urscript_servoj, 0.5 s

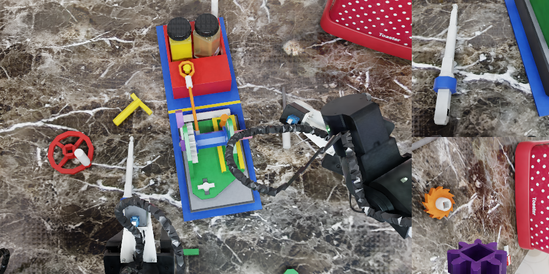R joints 30 63 45 -34 29 -45, 291 -227 154, 70 -14 -70, 63 -36 69, 21. L joints -89 82 39 -47 -51 -88, 130 102 75, 76 1 -65, -1 -100 -3, 56. Camera 1 -2 853, 36 1 -93, 0 -100 -1
servoj([0.5271, 1.1069, 0.7835, -0.5865, 0.4989, -0.7892]) # right
rq_move(199) # right
servoj([-1.5553, 1.4269, 0.6880, -0.8261, -0.8821, -1.5393]) # left
rq_move(106) # left

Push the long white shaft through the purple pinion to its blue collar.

rq_move(255) # right
servoj([-1.6957, 1.4275, 0.4850, -0.8107, -0.9909, -1.8036]) # left
rq_move(102) # left
